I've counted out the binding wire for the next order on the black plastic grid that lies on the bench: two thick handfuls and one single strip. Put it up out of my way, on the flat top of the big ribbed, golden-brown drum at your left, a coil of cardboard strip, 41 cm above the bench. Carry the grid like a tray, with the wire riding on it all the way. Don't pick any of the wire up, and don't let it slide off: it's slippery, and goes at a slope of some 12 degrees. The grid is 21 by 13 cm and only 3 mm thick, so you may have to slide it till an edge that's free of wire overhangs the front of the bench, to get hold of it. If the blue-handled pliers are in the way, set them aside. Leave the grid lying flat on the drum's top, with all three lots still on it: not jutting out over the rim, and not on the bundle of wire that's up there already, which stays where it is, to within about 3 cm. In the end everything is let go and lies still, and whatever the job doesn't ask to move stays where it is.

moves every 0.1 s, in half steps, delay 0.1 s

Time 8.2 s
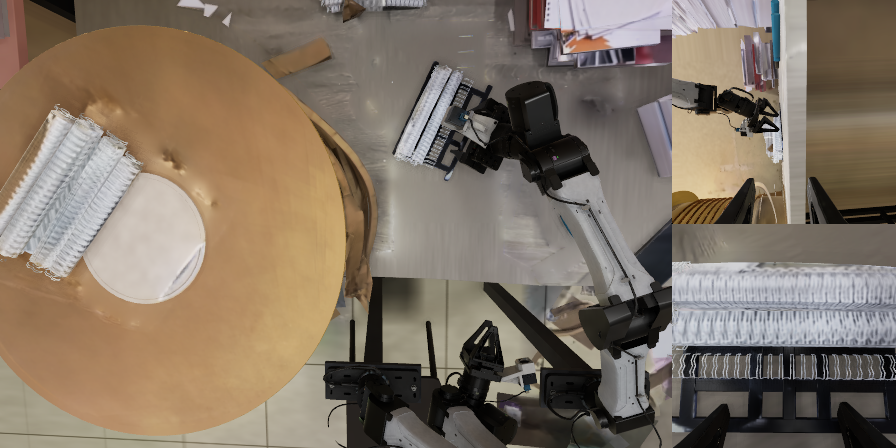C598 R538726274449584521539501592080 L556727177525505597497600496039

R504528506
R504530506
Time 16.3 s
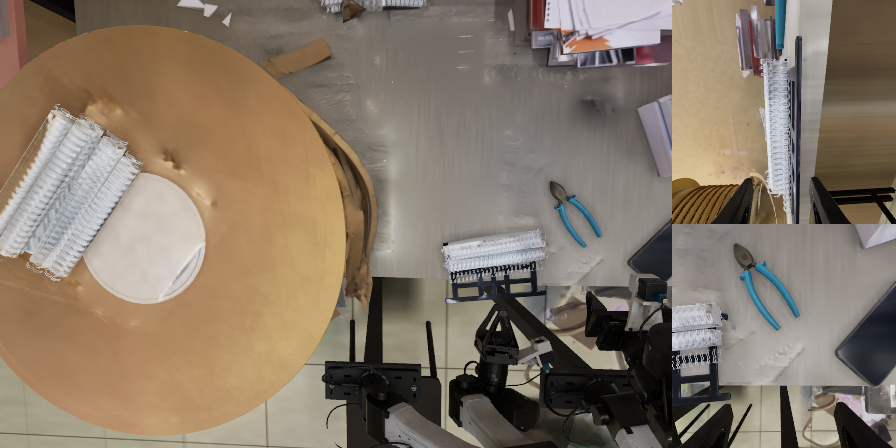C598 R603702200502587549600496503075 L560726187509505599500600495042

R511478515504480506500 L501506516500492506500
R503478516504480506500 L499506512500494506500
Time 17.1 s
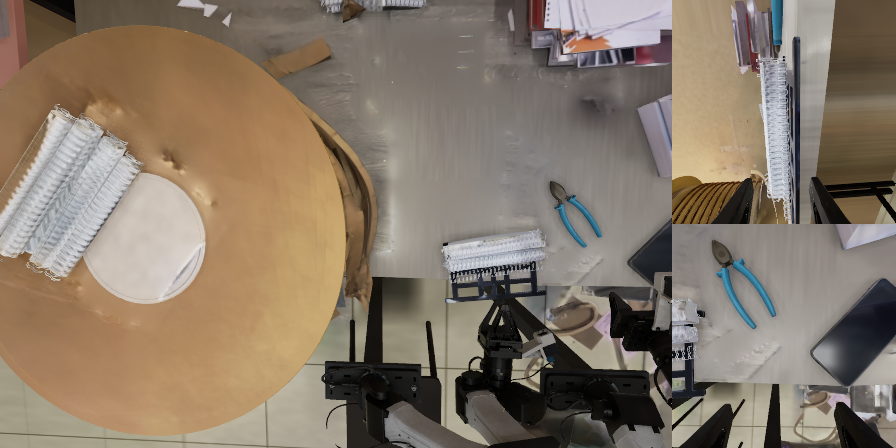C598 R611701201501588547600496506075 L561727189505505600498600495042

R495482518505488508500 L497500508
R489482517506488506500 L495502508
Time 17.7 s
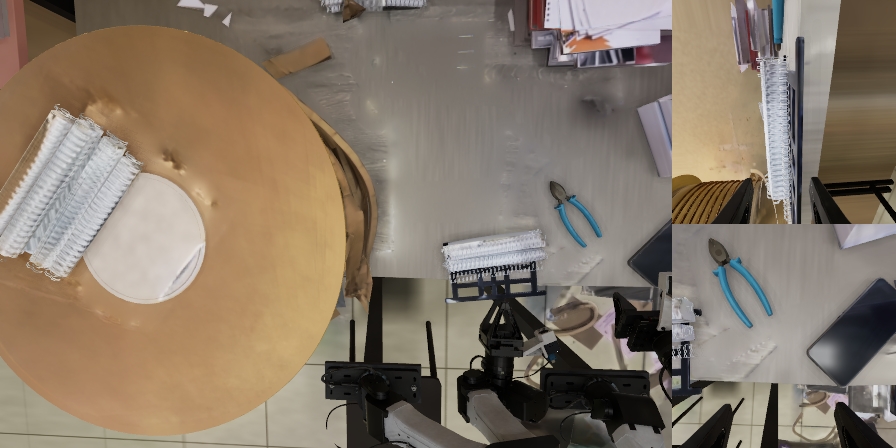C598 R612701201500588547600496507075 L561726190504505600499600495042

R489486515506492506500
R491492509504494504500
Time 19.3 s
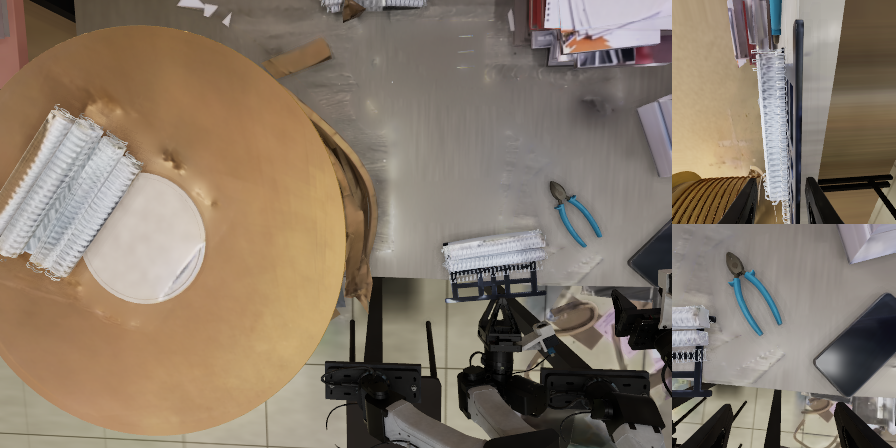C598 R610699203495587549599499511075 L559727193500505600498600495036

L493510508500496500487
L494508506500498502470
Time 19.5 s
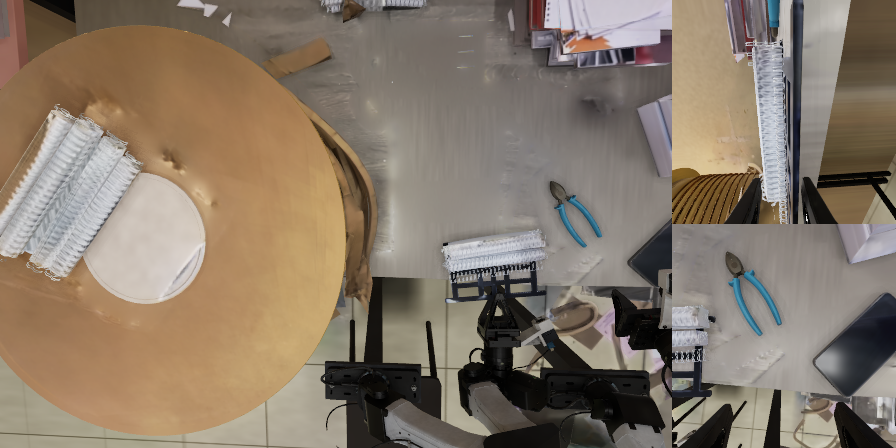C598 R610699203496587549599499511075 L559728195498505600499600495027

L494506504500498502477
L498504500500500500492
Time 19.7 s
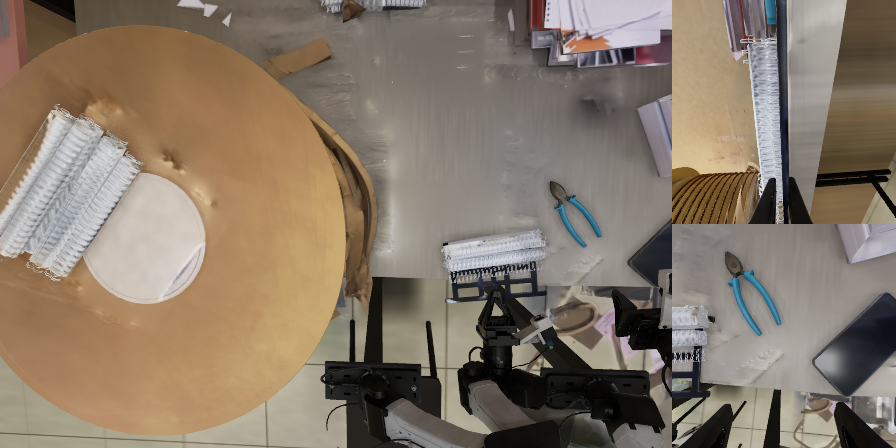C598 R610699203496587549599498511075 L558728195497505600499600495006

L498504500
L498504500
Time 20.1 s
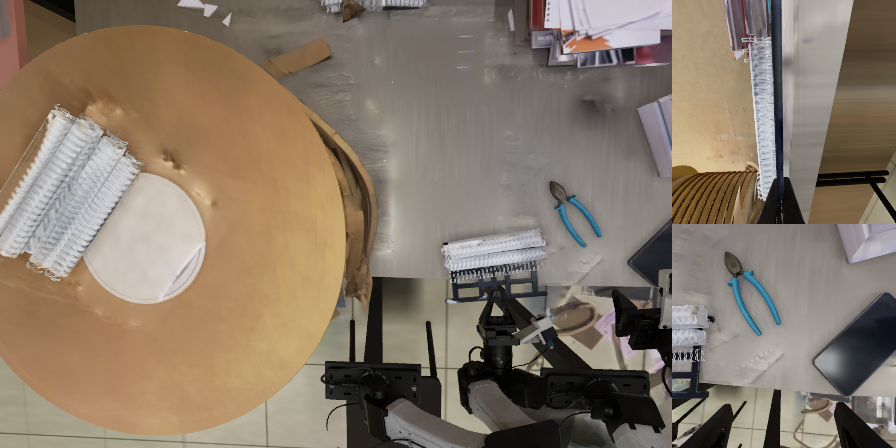C598 R610699203496587549599499511075 L558728195497505600500600495003

L498490500
L498478500
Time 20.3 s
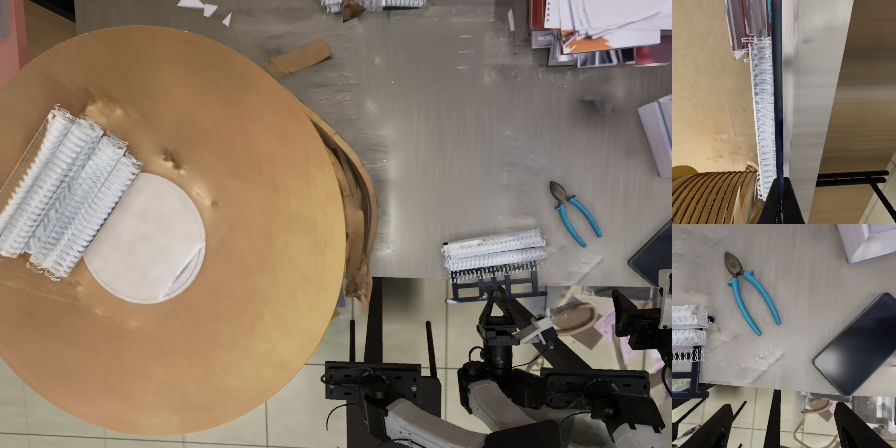C598 R610699203496587549599499511075 L558728195497505600500600495003

L498466500
L498458500
L500456500
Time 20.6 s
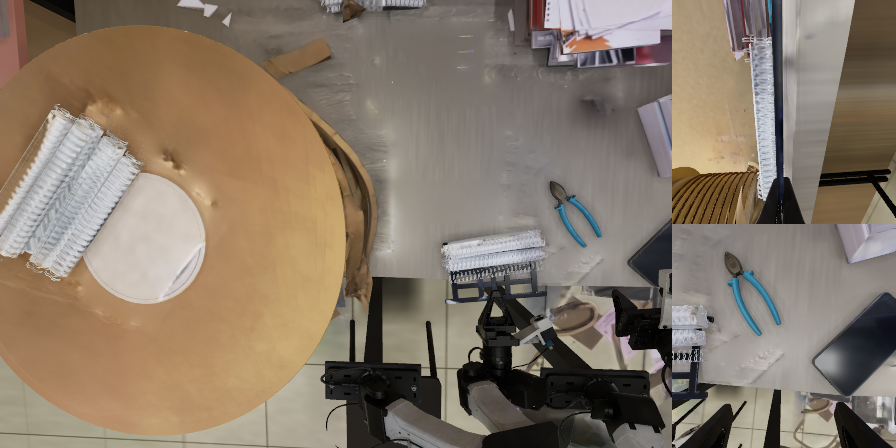C598 R610699203496587549599499511075 L558727195497506600498600494003

L502462500
L500472500
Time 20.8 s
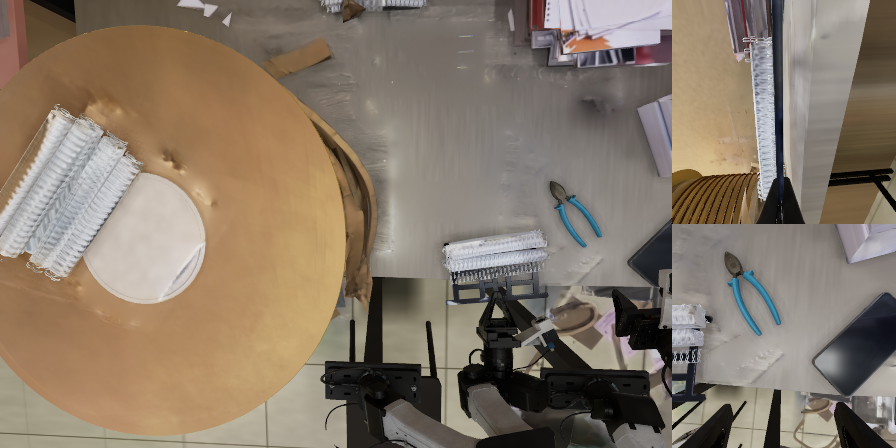C598 R610699203496587549599499511075 L558725195498506600497600494003

L498478500
L498480500
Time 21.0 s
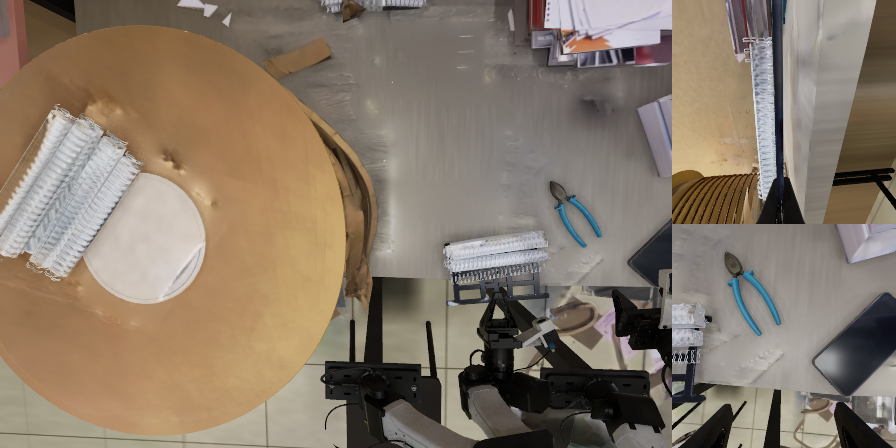C598 R610699203496587549599499511075 L558725195498507600496600493003

L500478500502498494499
L500478500502498494499
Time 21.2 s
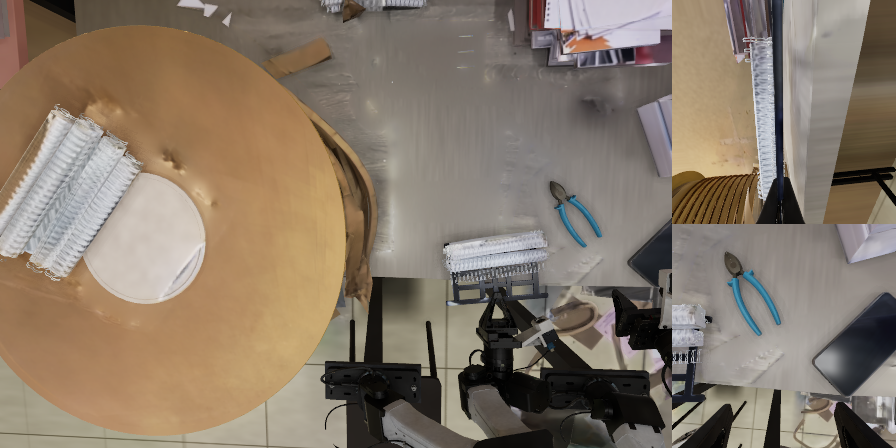C598 R610699203496587549599499511075 L558725195498507600495600493003

L502478500502498494499
L500484500502498496499
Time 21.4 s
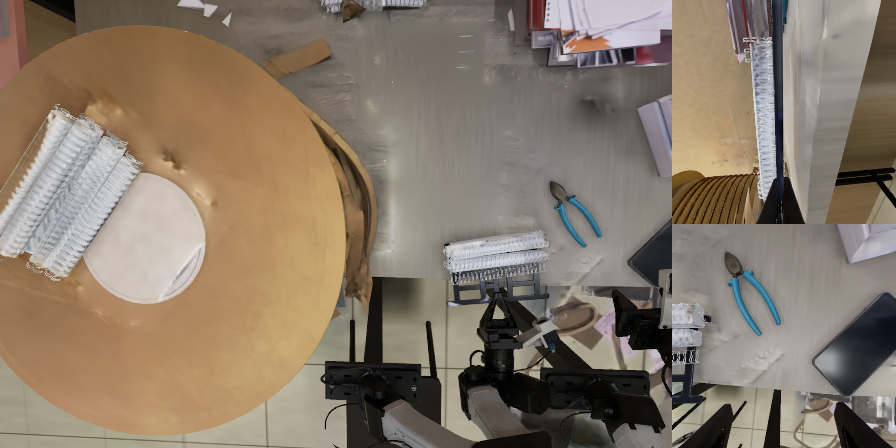C598 R610699203496587549599499511075 L558723195498507600497600493003

L498492500
L496498500
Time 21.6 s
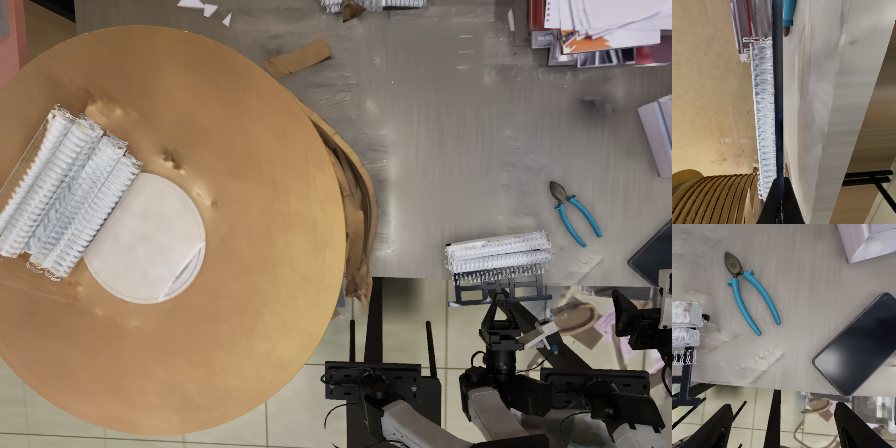C598 R610699203496587549599499511075 L559722195498506600498600494003

L496500500
hold
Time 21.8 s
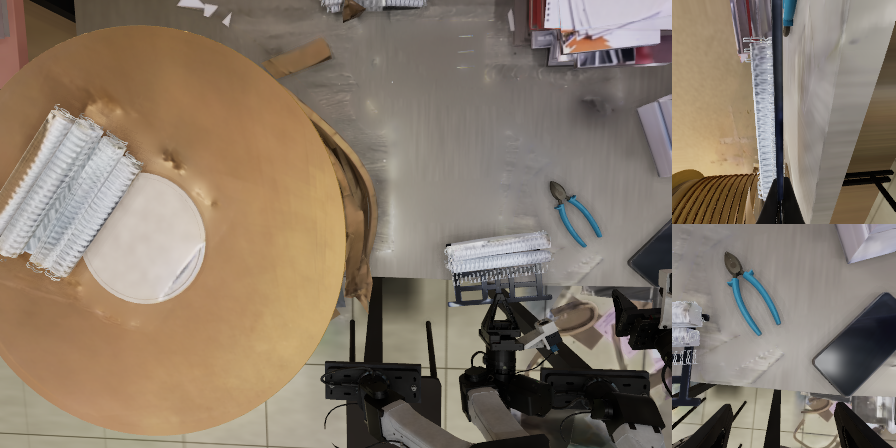C598 R610699203496587549599499511075 L559722195498506600498600494003

hold
hold
hold
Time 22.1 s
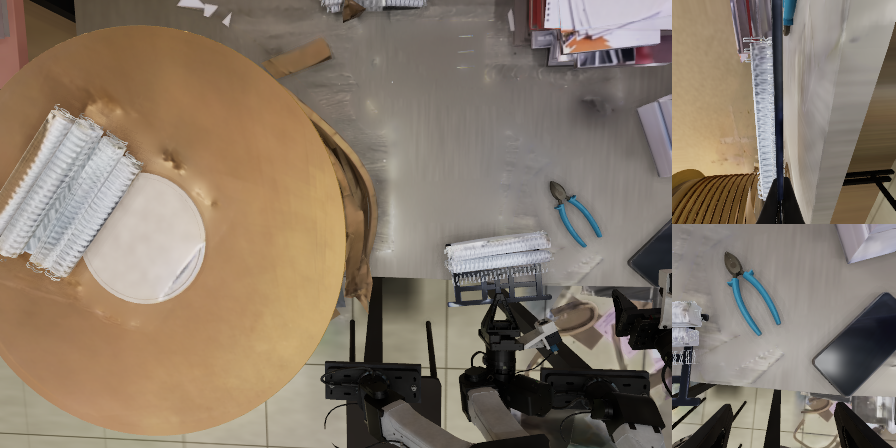C598 R610699203496587549599499511075 L558722195498506600498600494003

hold
hold
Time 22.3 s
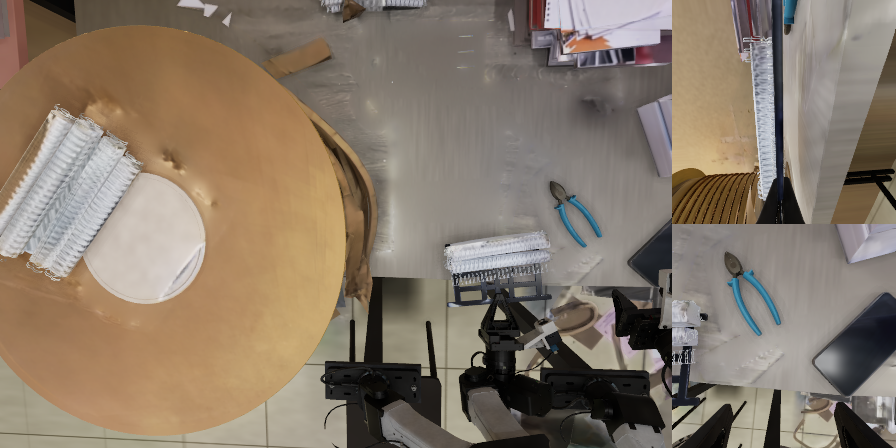C598 R610699203496587549599499511075 L558722195497506600498600494003

hold
hold
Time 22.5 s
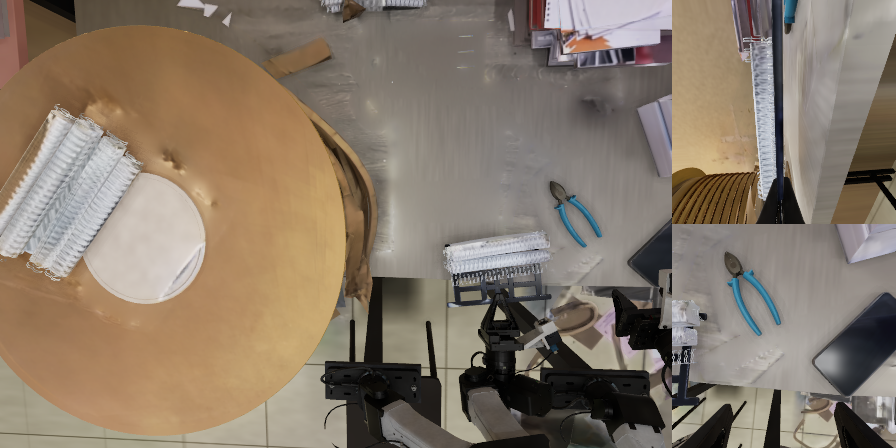C598 R610699203496587549599499511075 L558722195497506600498600494003

L500492500
L500484500
L500464500
L500442500
L496416500500498498499
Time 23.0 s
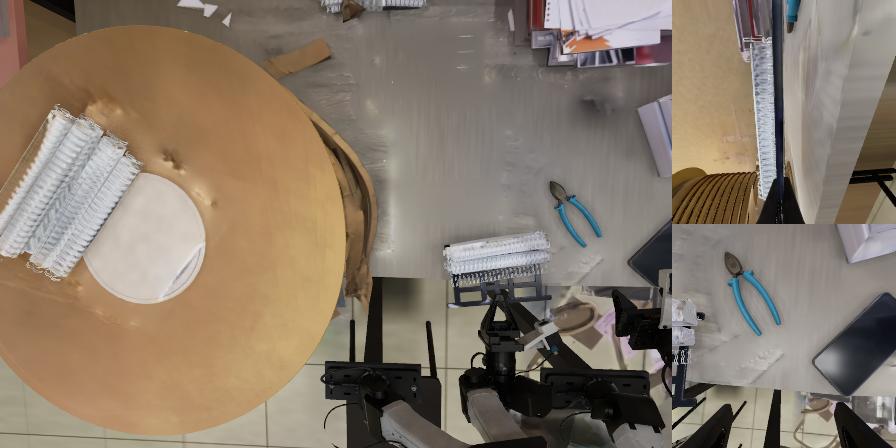C598 R610699203496587549599499511075 L558719195497506600498600494003

L492404501
L484394501502498506499
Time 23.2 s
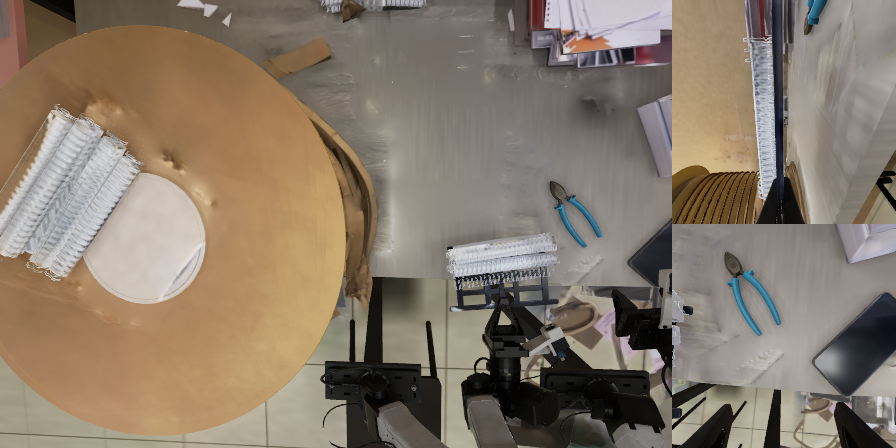C598 R610699203496587549599499511075 L558712195497505600501600495003

L476390502501498508499
L472388504501498514499
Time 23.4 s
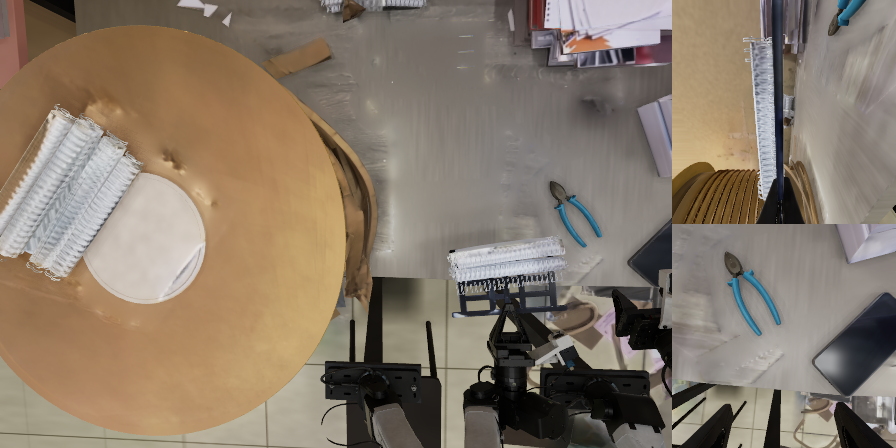C598 R610699203496587549599499511075 L558702195497504600504600496003

L472382504501498514499
L476380504501498516499
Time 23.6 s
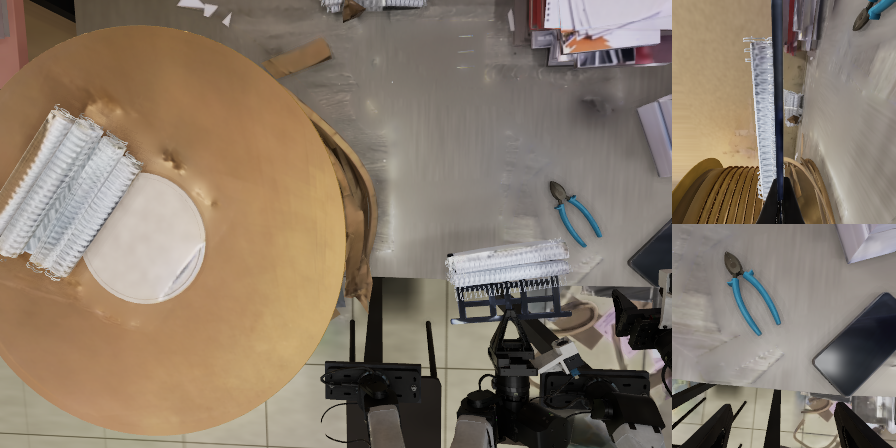C598 R610699203496587549599499511075 L555692195496503600505600497003

L480380504501498516499
L486374505501498514499
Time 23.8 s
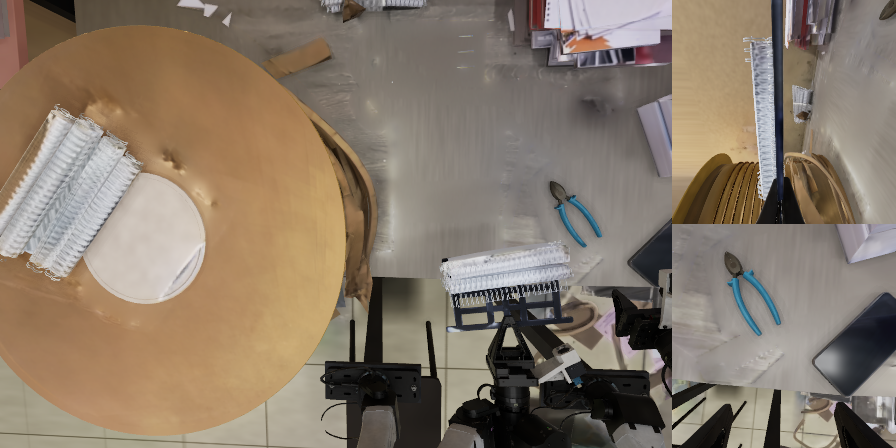C598 R610699203496587549599499511075 L552683195494502600504600498003

L490370505501500512499
L487366507501502512499
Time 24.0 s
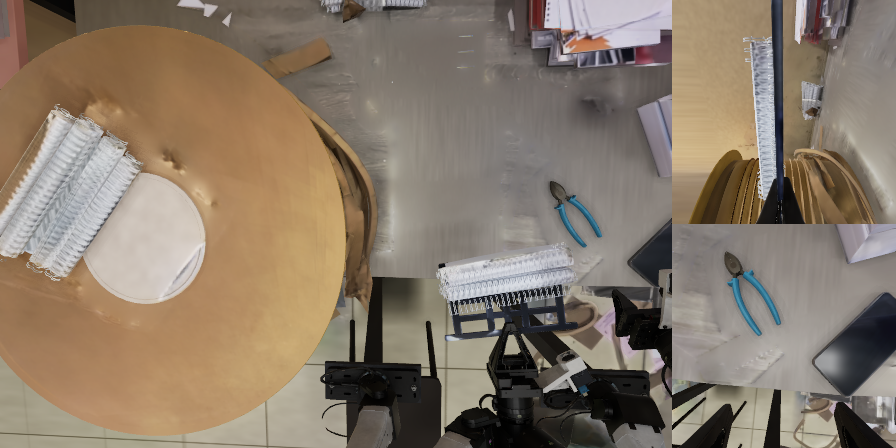C598 R610699203496587549599499511075 L549670196491501600503600499003

L487366507501502512499
L485364507501504510499
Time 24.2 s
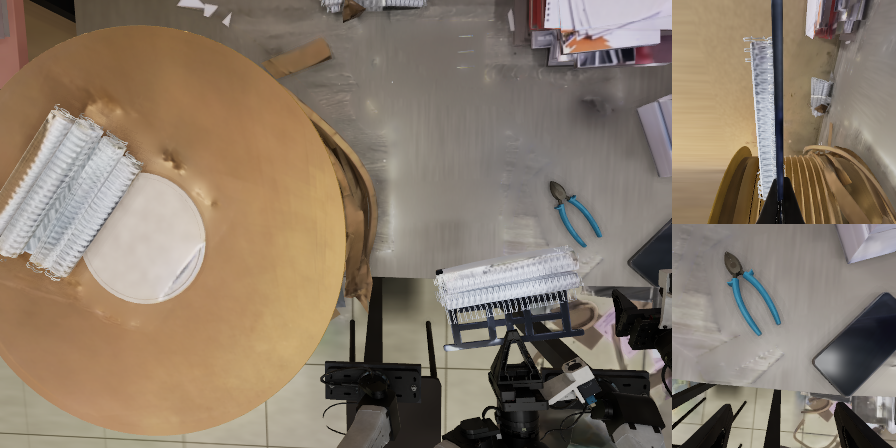C598 R610699203496587549599499511075 L548663196490500599502600500003

L485362507501504508499
L479362506501506508499
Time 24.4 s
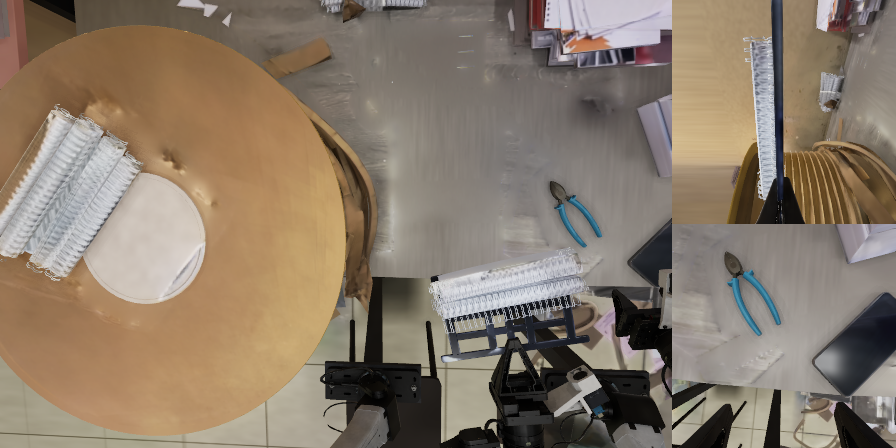C598 R610699203496587549599499511075 L545653197488499599501600501003

L473362508501506508499
L463370509501506508499
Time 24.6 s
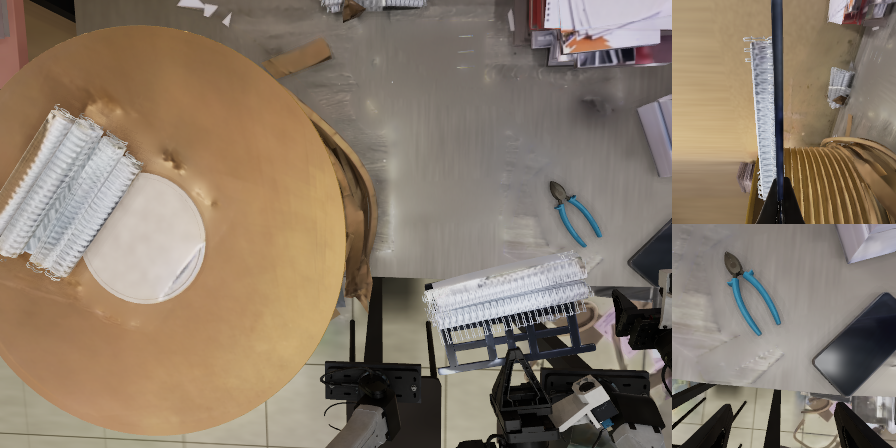C598 R610699203496587549599499511075 L542643197485499599502600501003

L453376510503508508499
L447400512503508510499
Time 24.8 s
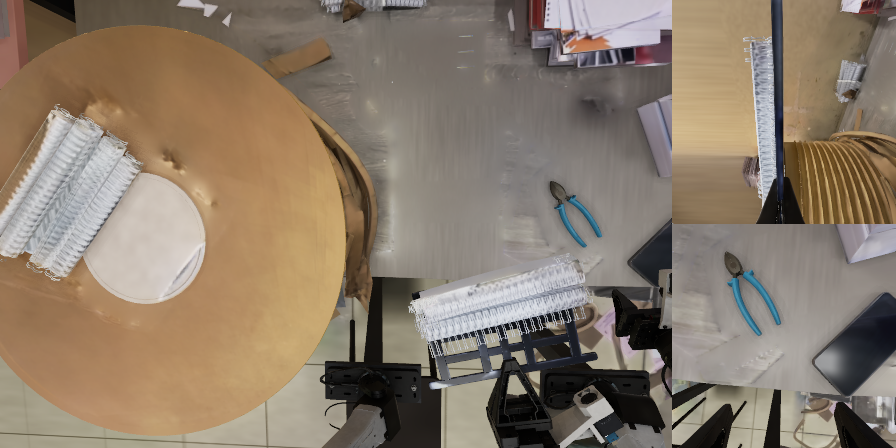C598 R610699203496587549599499511075 L537633198482499598502600501003

L445420514503510510499
L449438514503512510499
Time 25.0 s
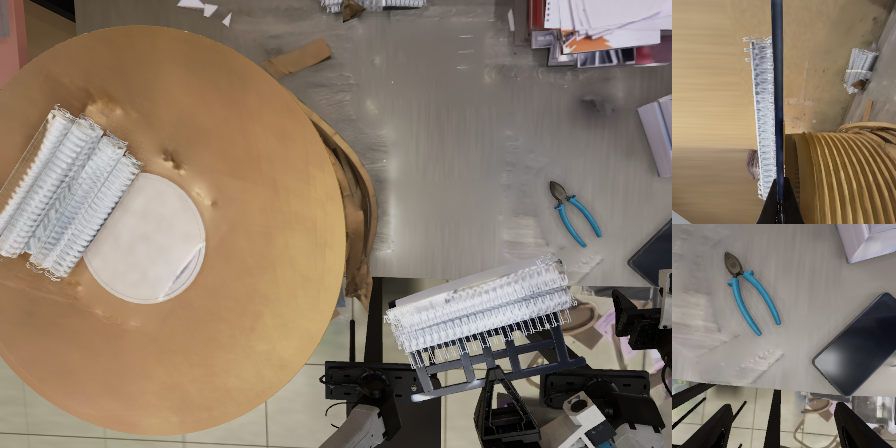C598 R610699203496587549599499511075 L530626198478499597502600502003

L455452515505514510499
L459464515505514508499
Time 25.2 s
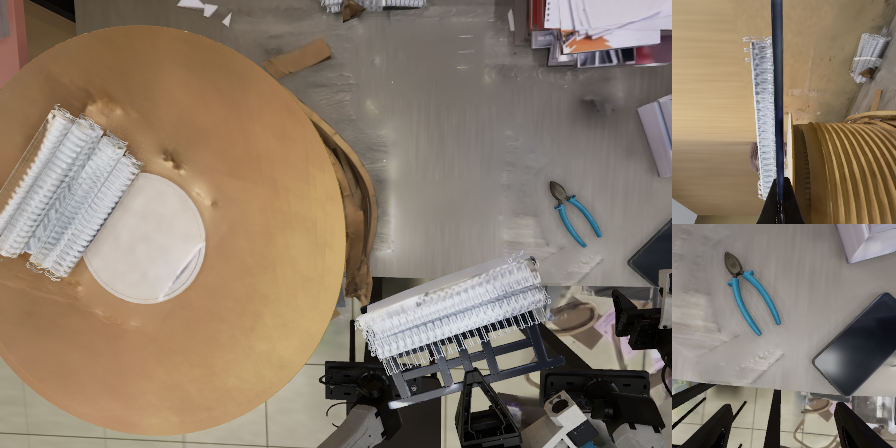C598 R610699203496587549599499511075 L521622199473498596500600502003

L459468517506514506499
L461474517506512506499
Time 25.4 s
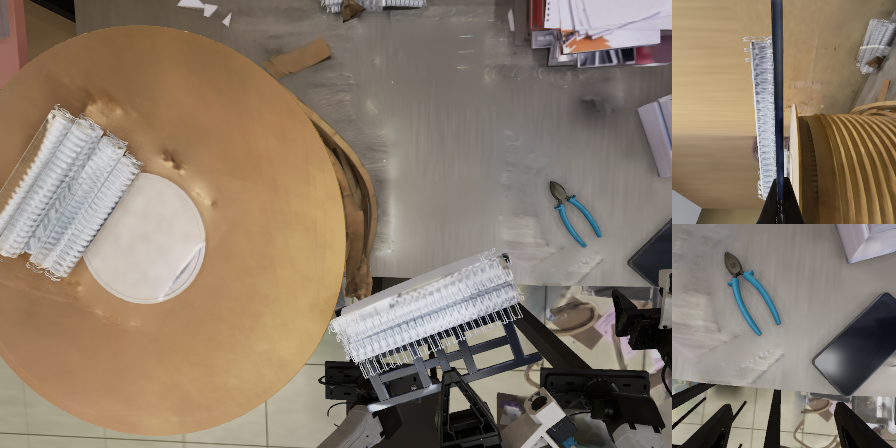C598 R610699203496587549599499511075 L517621200471498596500600502003

L463478517506512506499
L467478516506512502499
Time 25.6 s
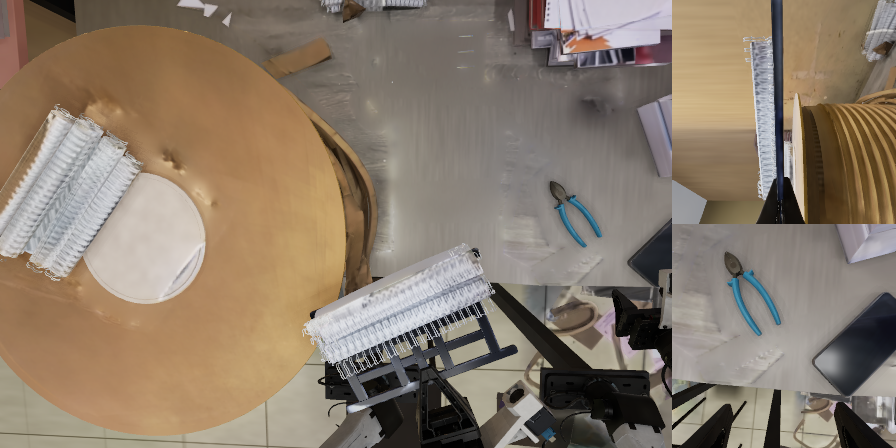C598 R610699203496587549599499511075 L509620201466497594497600502003

L467482517506510502499
L469484518506508500499
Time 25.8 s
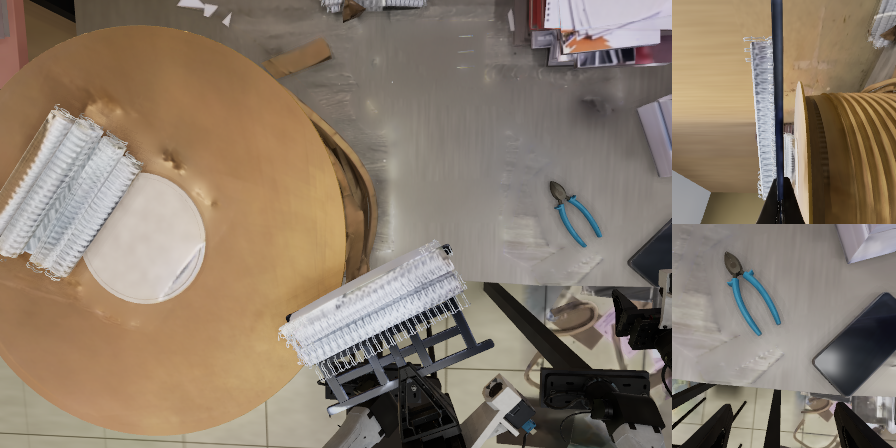C598 R610699203496587549599499511075 L504620201463496593496600503003

L467484517506506498499
L471486518504504498499
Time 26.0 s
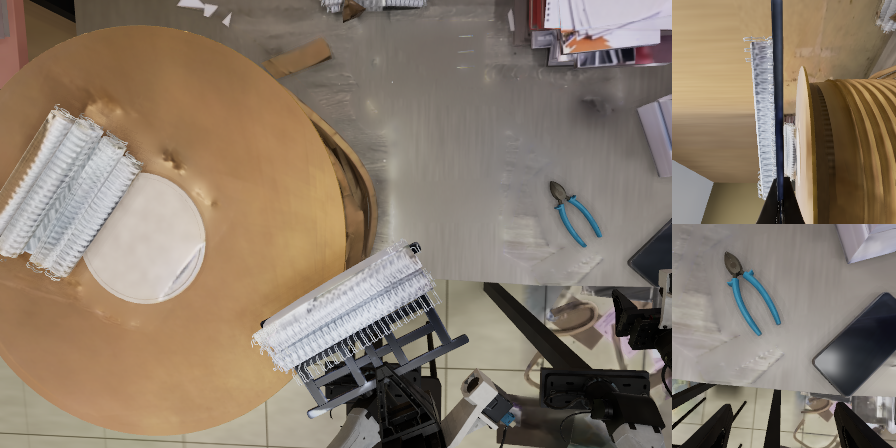C598 R610699203496587549599499511075 L497619201457496590496600503003

L472488520504502496499
L470486520504502494499
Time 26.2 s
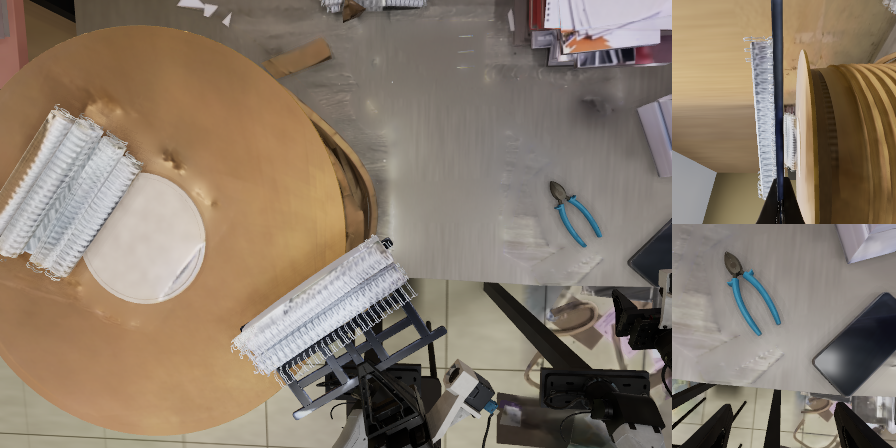C598 R610699203496587549599499511075 L492620202451496587495600502003

L466482519507500492499
L464480519509498493499
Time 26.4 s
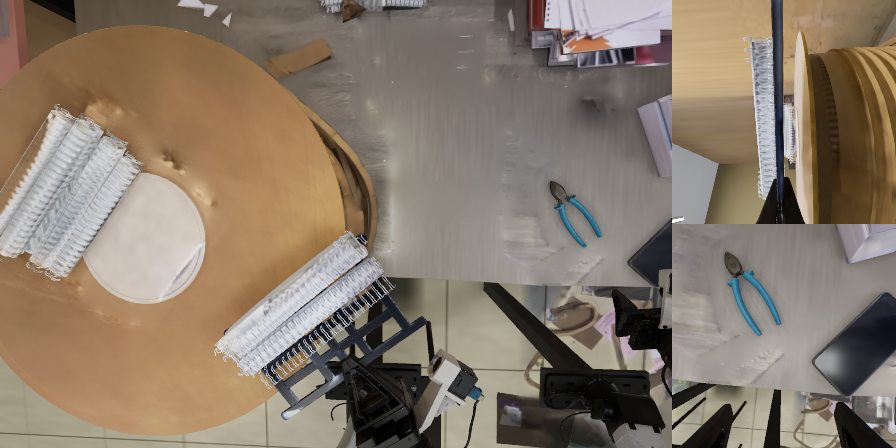C598 R610699203496587549599499511075 L487621202446497584494600500003

L466478519509496493499
L466478521509496493499
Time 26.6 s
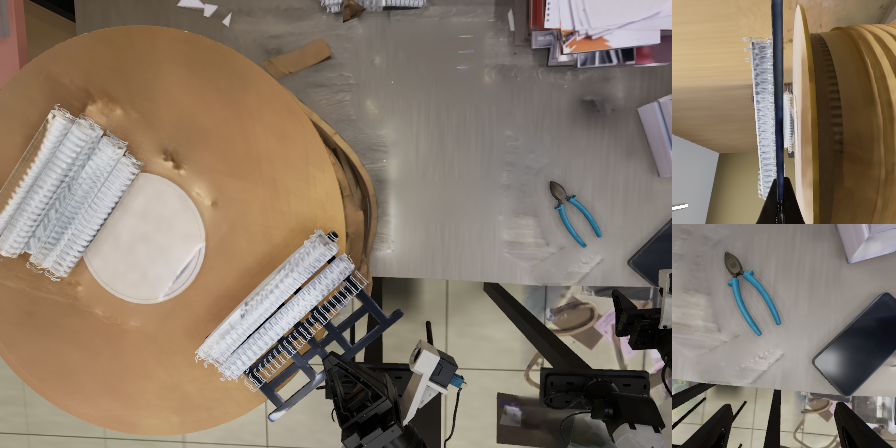C598 R610699203496587549599499511075 L482622203439497579494600499003

L466476523511496493499
L484474521513504493499
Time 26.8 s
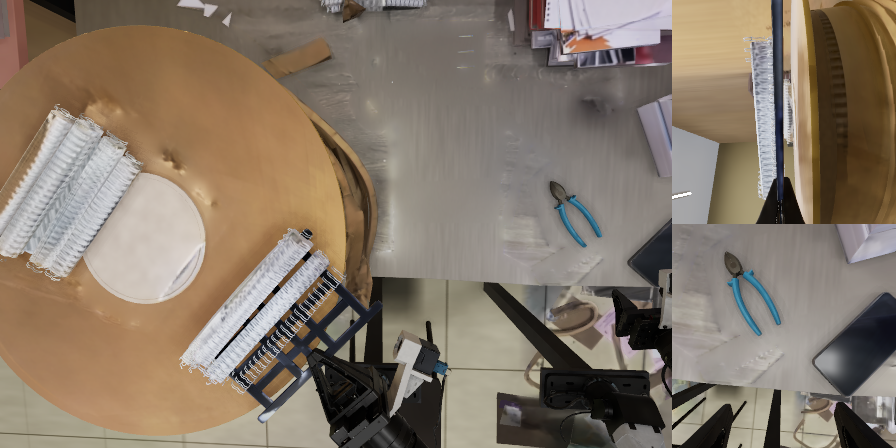C598 R610699203496587549599499511075 L477622203433498574494600497003

L487470519513506493499
L489468519515506491499
